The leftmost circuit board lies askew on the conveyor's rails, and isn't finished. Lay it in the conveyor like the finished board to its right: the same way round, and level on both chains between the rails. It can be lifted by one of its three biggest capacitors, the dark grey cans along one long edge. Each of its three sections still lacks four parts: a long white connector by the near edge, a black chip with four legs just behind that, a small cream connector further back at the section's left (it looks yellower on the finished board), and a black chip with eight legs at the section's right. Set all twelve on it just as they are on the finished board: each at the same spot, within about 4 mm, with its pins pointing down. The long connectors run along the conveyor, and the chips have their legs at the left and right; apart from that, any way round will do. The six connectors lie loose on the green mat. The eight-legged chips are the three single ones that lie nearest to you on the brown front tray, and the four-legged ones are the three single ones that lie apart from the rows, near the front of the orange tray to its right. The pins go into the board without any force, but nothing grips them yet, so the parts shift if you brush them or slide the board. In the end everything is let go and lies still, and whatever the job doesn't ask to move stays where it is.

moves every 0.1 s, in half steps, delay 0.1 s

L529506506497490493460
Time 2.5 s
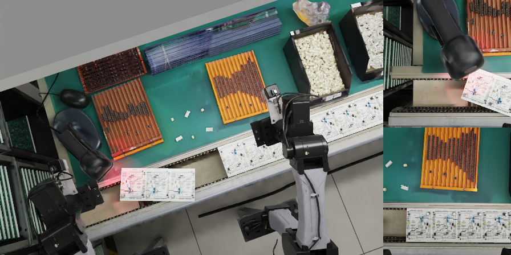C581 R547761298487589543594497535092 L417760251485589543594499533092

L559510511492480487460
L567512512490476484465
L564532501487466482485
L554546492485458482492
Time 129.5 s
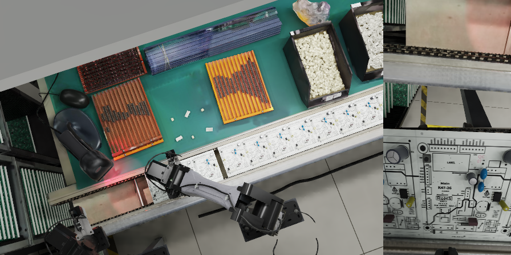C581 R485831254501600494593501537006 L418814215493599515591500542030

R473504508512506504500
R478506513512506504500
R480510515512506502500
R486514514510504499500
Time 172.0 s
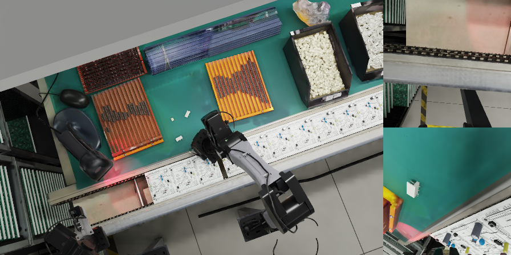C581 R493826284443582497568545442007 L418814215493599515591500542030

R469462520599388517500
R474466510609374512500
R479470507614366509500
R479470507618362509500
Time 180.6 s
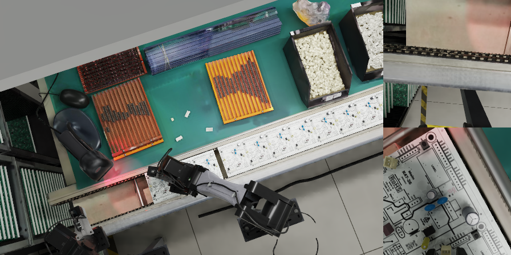C581 R477837262468595506517499598019 L418814215493599515591500542030

R496498499
R498498500
hold
hold
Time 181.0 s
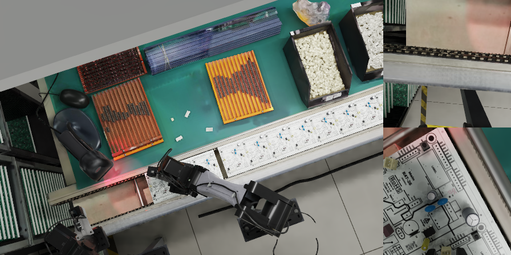C581 R476837262468594507517499598019 L418814215493599515591500542030

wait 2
R498498500498500500495
R498498500498500500495
R498498500500500500492
R498498500500500500494
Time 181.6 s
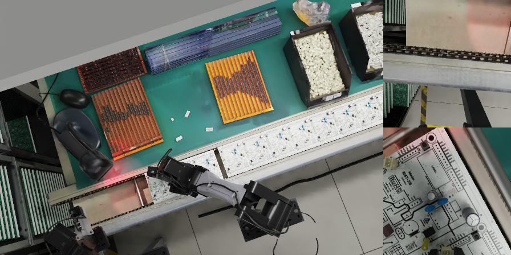C581 R476838262468594507517499598014 L418814215493599515591500542030

R500498500500500500495
R498498500500500500495
R498498500500500500495
R498498500500500500495
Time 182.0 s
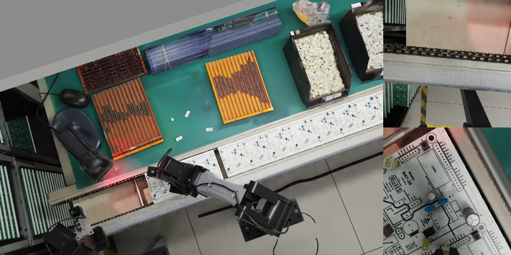C581 R476838262468594507517499598007 L418814215493599515591500542030

R498498500500500500495
R500498500500500500506
R498448502
R495398503
R497398504501500510500
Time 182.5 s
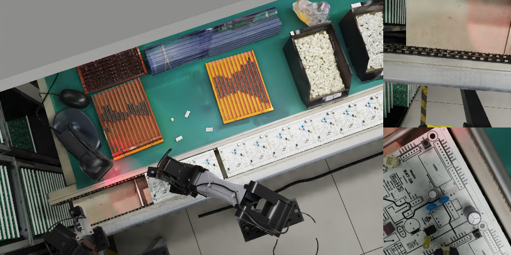C581 R476836261469595506517499599007 L418814215493599515591500542030

R502418500503500521500
R519472493503500523500
R524512489500500524500
R510526498502500527500
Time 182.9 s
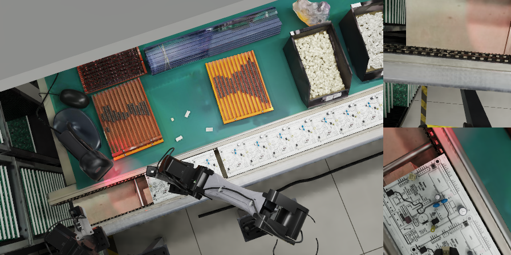C581 R476826261462592508517498599007 L418814215493599515591500542030

R493516509505502533500
R477494517507500533500
R475490519506500527500
R475488519505500523500
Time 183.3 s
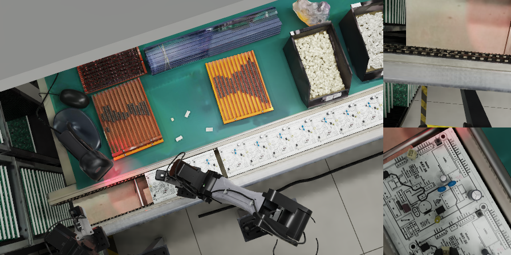C581 R479833259456590508517500599007 L418814215493599515591500542030

R482496515504500517500
R491506509502500512500
R497512508501500508500
R499518506499500506500
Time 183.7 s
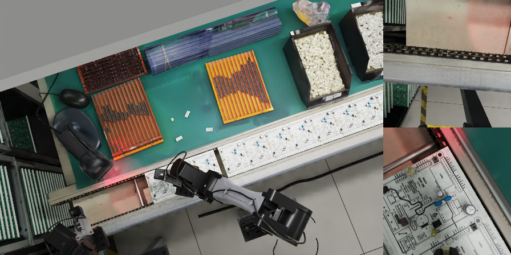C581 R477832261451586510517498598007 L418814215493599515591500542030

R499520506
R499516506
R499510506
R499504506
